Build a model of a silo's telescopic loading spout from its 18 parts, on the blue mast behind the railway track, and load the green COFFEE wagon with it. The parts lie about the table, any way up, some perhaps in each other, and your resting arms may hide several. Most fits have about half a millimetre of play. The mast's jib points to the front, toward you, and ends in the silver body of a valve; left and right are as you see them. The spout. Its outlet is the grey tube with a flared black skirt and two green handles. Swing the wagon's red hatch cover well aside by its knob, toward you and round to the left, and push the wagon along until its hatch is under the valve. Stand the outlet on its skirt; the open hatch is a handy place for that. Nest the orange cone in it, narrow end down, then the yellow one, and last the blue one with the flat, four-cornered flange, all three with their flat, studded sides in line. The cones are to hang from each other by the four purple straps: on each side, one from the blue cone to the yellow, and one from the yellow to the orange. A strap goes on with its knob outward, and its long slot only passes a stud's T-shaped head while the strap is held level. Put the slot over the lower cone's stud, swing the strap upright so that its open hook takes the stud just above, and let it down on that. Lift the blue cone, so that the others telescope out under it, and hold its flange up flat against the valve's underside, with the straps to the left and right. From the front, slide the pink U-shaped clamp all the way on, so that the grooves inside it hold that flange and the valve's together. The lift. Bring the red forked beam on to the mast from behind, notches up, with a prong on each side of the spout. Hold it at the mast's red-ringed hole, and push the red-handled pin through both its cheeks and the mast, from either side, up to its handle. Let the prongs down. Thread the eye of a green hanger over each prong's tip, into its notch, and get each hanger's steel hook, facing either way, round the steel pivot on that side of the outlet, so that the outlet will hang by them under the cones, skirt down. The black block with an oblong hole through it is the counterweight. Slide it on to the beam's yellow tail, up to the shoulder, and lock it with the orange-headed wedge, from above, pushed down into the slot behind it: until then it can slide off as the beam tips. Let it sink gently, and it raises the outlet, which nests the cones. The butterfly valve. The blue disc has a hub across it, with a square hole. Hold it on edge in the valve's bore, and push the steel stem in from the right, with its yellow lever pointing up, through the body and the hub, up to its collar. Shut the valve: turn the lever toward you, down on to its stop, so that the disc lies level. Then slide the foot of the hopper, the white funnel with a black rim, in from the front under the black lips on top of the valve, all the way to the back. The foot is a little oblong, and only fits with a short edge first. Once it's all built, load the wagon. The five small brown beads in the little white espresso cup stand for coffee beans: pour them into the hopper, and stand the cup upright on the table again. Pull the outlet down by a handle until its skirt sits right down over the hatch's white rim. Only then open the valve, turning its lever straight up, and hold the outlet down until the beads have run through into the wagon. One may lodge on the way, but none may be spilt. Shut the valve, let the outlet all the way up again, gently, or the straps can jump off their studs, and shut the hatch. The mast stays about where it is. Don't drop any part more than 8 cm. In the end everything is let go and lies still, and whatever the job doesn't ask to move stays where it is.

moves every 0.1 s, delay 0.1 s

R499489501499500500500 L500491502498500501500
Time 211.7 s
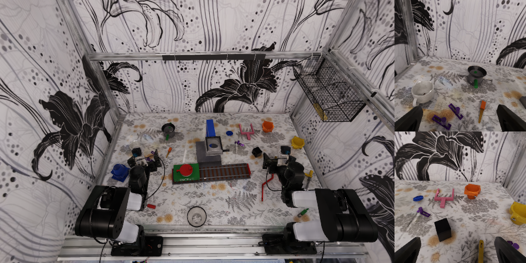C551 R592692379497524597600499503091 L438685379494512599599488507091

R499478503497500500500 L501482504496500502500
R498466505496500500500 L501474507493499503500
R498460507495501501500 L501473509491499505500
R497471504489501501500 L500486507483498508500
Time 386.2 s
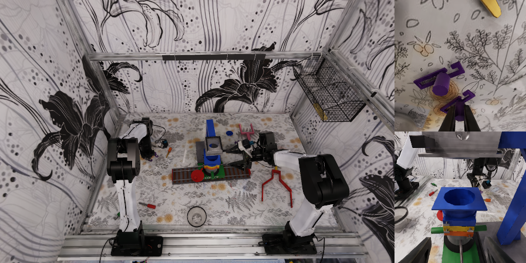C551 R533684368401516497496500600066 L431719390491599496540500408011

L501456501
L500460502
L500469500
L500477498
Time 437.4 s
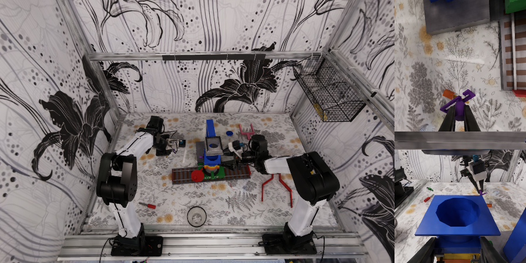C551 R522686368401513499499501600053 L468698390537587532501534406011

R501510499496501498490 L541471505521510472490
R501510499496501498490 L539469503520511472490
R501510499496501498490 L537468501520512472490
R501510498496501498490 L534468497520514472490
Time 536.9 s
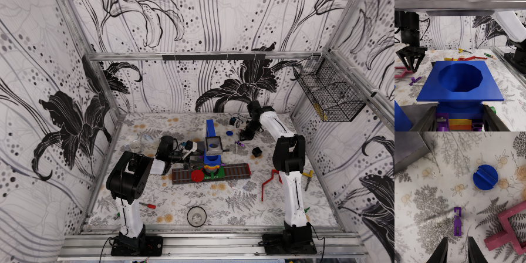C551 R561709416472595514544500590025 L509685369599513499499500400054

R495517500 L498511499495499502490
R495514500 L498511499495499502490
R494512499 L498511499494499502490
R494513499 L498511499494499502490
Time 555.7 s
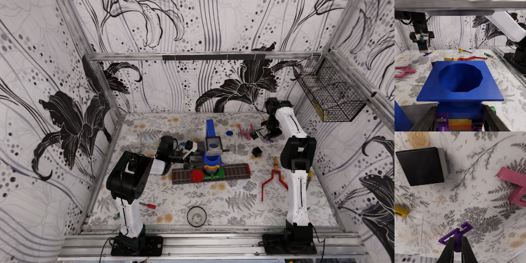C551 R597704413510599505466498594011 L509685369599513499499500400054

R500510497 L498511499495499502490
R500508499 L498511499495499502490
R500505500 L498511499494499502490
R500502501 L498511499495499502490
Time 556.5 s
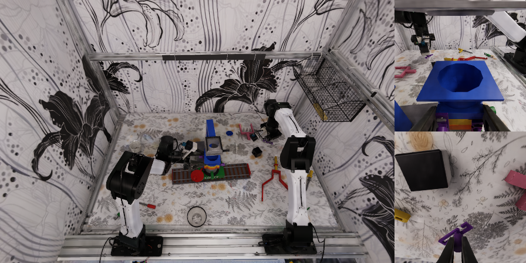C551 R597707412510599503466501594011 L509685369599513499499500400054

L498511499494499502490
L498511499495499502490
R488491502502505506490 L498511499495499502490
R476483505504510512490 L498511499495499502490
R467482507505515518490 L498511499495499502490
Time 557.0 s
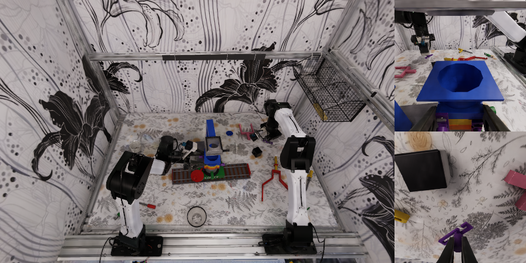C551 R596707412509600503468500595011 L509685369599513499499500400054

R459484508506517521490 L498511499495499502490
R456492505504518524490 L498511499495499502490
R454494505504519525490 L498511499495499502490
R456488507504519526490 L498511499494499502490
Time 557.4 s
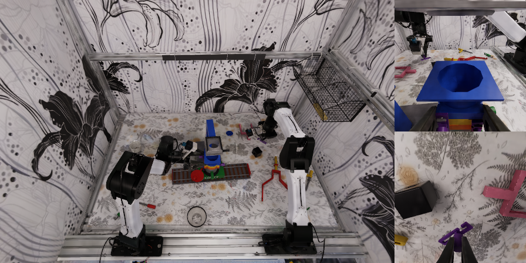C551 R588708413493600504484495598011 L509685369599513499499500400054

R457479511507520526490 L498511499494499502490
R459473513508520527490 L498511499495499502490
R459472511507519527490 L498511499495499502490
R460473511506519528490 L498511499495499502490
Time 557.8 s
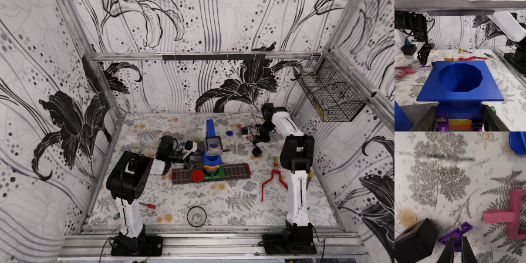C551 R579713412474596505504496600011 L509685369599513499499500400054

R461475510505518528490 L498511499494499502490
R463474508503517529490 L498511499495499502490
R464472508503517529490 L498511499495499502490
R466470506502516529490 L498511499495499502490
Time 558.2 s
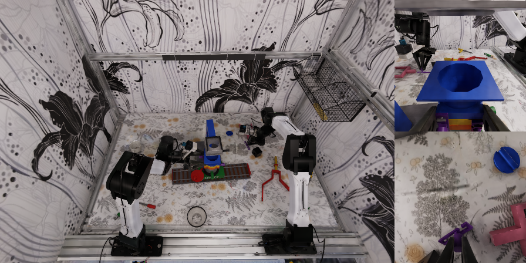C551 R570715411455589509523502597011 L509685369599513499499500400054

R468468504502515530490 L498511499495499502490
R469465504502514530490 L498511499495499502490
R471465502501513531490 L498511499494499502490
R471463500500511531490 L498511499495499502490
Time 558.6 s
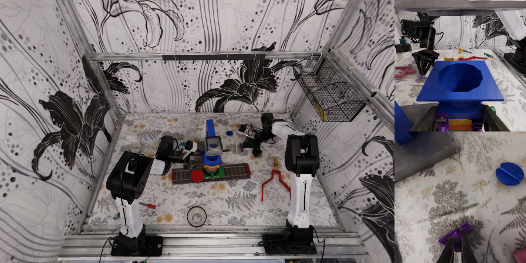C551 R562716407438577512536515592011 L509685369599513499499500400054

R471460498499510531490 L498511499495499502490
R471457495499508532490 L498511499495499502490
R471454492498507532490 L498511499495499502490
R470451488498504532490 L498511499495499502490
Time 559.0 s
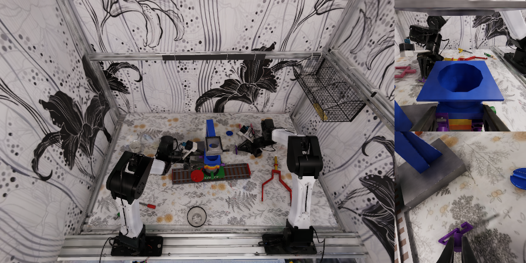C551 R555715401422561514541533585011 L509685369599513499499500400054

R469449486498501532490 L498511499494499502490
R467447482498497532490 L498511499495499502490
R463448477496494531490 L498511499495499502490
R470453483499494524490 L498511499495499502490
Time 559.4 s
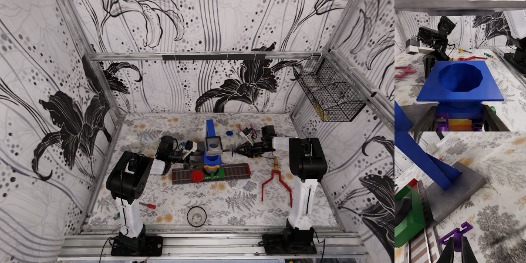C551 R548710394410541513535551578011 L509685369599513499499500400054

R471453480499491522490 L498511499495499502490
R474452480500491520490 L498511499494499502490
R474454477500490519490 L498511499495499502490
R476459477500490516490 L498511499495499502490
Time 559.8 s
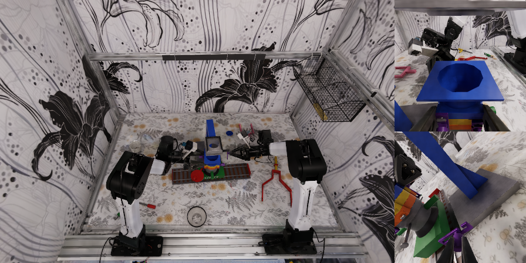C551 R540705387403525506522564574011 L509685369599513499499500400054

R480463482501490514490 L499511499495499502490
R485466486501491511490 L499511499495499502490
R488468488502492510490 L498511499495499502490
R489471488503493508490 L498511499495499502490
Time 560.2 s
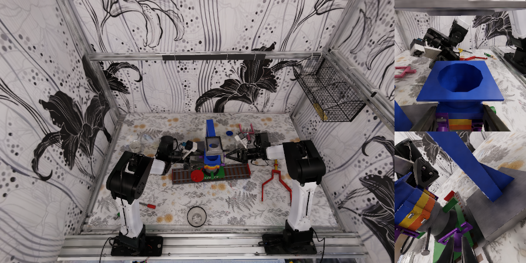C551 R535702381401516499511570571011 L509685369599513499499500400054

R490472488503494507490 L498511499494499502490
R490472490504494507490 L498511499495499502490
R490472491504494507490 L498511499495499502490
R491473491504494507490 L498511499495499502490
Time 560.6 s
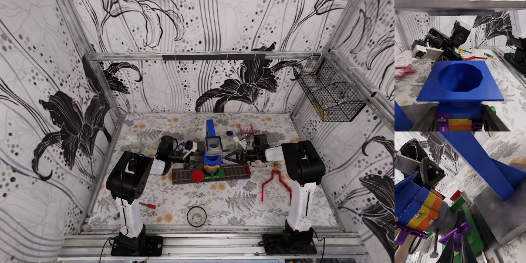C551 R533701378401513496507573568011 L509685369599513499499500400054

R492474492505495506490 L498511499494499502490
R494474495506495506490 L498511499494499502490
R495474497507496505490 L498511499495499502490
R495475496507495505490 L498511499495499502490
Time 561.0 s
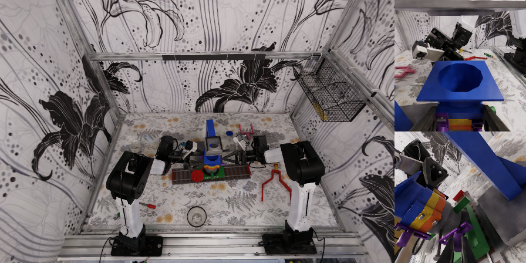C551 R532701377401511495505575566011 L509685369599513499499500400054

R495476496507496504490 L498511499494499502490
R496476496507496504490 L498511499495499502490
R496479496506496504490 L498511499495499502490
R497486497503497503490 L498511499495499502490
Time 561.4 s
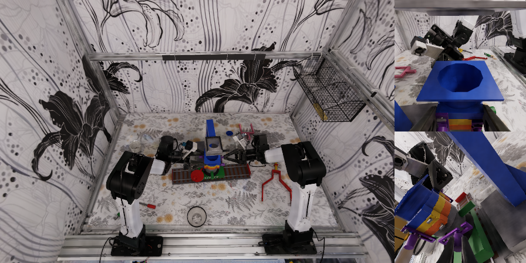C551 R531697376401509493502572569011 L509685369599513499499500400054

R499496499 L498511499495499502490
L498511499495499502490
R501503502 L498511499495499502490
R501503502 L498511499494499502490
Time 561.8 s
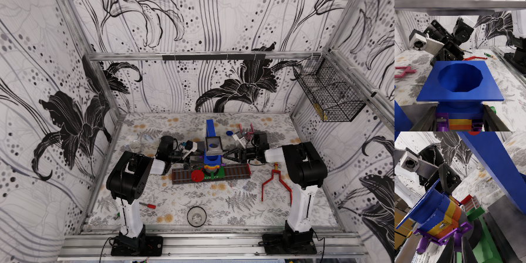C551 R531694376401507491498571571011 L509685369599513499499500400054

R501503502 L498511499495499502490
R501503501 L498511499495499502490
R501503501 L498511499494499502490
R501503501 L498511499495499502490
R501503501 L498511499495499502490
R501503501 L498511499495499502490
R498503502 L498511499494499502490
R495502502500500499490 L498511499494499502490
R495502502 L498511499495499502490
R494502502 L498511499495499502490
R494502502 L498511499495499502490
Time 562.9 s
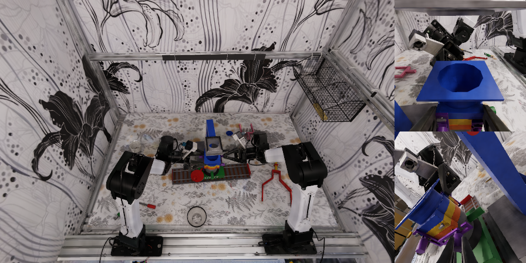C551 R530694376401507491499571571011 L509685369599513499499500400054

R495502502 L498511499495499502490
R495502502 L498511499495499502490
R495503502 L498511499495499502490
R495503502 L498511499494499502490
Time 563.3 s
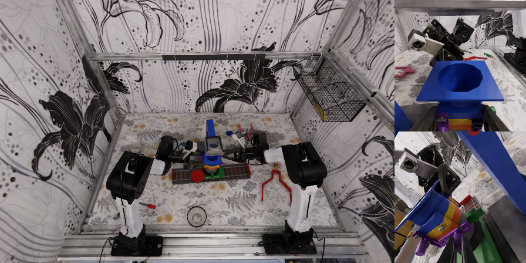C551 R530694376401507491499571571011 L509685369599513499499500400054

R495504502 L498511499494499502490
R496505501 L498511499495499502490
R496506501 L499511499495499502490
R496506501 L498511499494499502490
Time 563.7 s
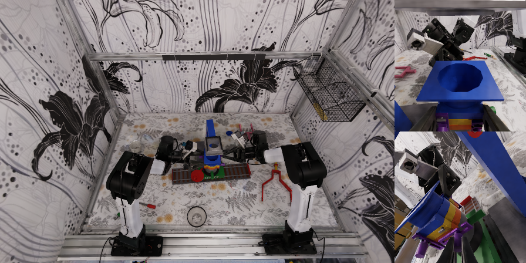C551 R529693376401507491499570571011 L509685369599513499499500400054

R496507501 L498511499495499502490
R496508501 L498511499495499502490
R496508500 L498511499495499502490
R497508500 L498511499495499502490
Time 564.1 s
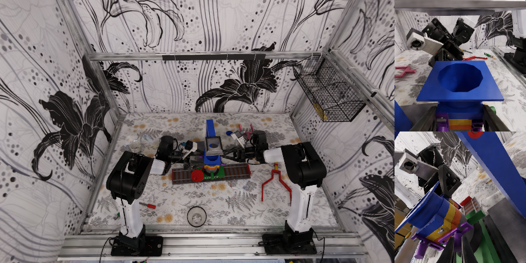C551 R529693376401507491499570572011 L509685369599513499499500400054

R497507500 L498511499495499502490
R496505500 L498511499495499502490
R497502500 L498511499495499502490
R497501500 L498511499495499502490
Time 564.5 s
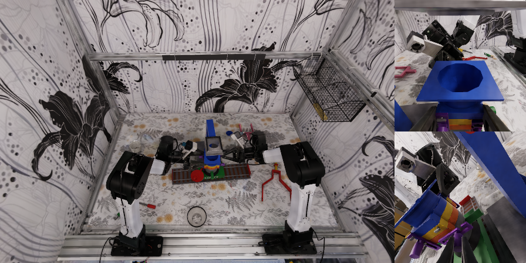C551 R529695376401507491499570571011 L508685369599513499499499400054

R497500500 L498511499495499502490
R497500500 L498511499495499502490
L498511499495499502490
R502500502 L498511499495499502490
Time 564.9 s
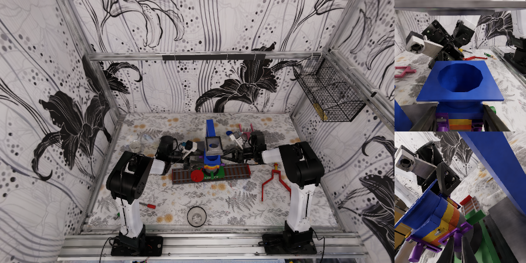C551 R527695376401507490498570571011 L508685369599513499499499400054

R502500502 L498511499495499502490
R502500502 L498511499495499502490
R502500502 L498511499495499502490
R502500502 L498511499495499502490
R502500502 L498511499495499502490
R502500502 L498511499495499502490
R502500502 L498511499495499502490
R502500501 L498511499495499502490
L498511499495499502490
L498511499495499502490
L498511499495499502490
R500500500500500501490 L499511499495499502490
L499511499495499502490
L498511499495499502490
R500500500500500502490 L498511499495499502490
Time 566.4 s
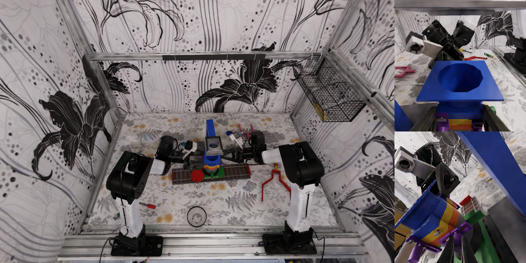C551 R527695376401507491499571571011 L508685369599513499499499400054

L498511499495499502490
L498511499495499502490
R500500500500500502490 L498511499495499502490
L498511499495499502490
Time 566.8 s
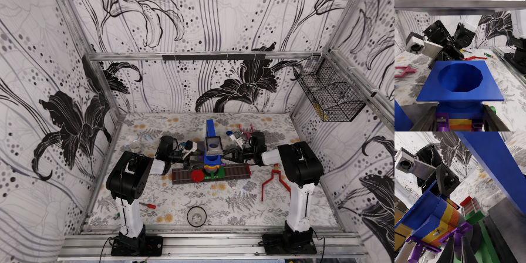C551 R527695376401506491498571571011 L508685369599513499499499400054

L498511499495499502490
R500500499500500502490 L498511499495499502490
L498511499495499502490
L498511499495499502490
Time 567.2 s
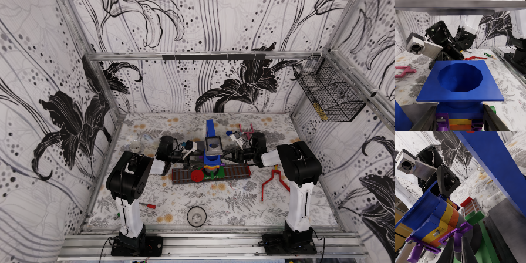C551 R527695376400504491497571571011 L508685369599513499499499400054

L498511499495499502490
R500500500500500501490 L498511499495499502490
L498511499495499502490
R500500500500500502490 L498511499495499502490
